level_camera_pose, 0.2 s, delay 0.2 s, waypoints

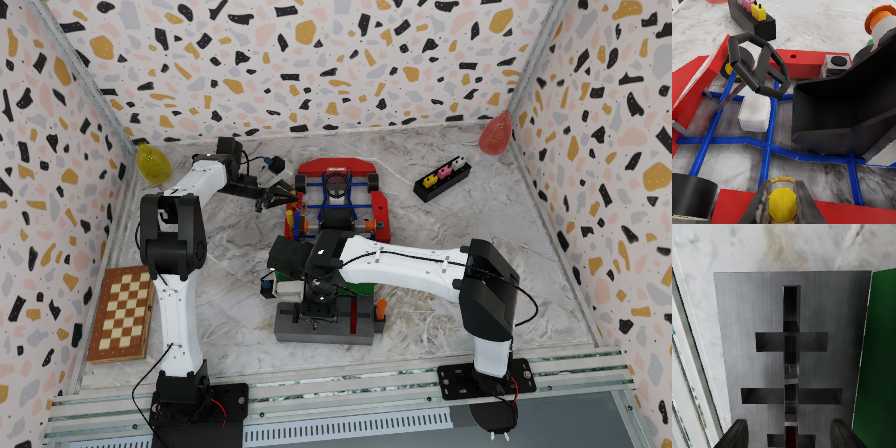R -56 808 307, -15 99 0, 4 1 100, 50. L -121 814 605, 90 43 5, 7 -2 -100, 14. Camera 910, -1 84 54, 100 2 0
R486702327485599500504501600050 L470703401590543505507498400014

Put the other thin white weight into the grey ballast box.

R493694325484599500504501600050 L470706401590543505507498400000
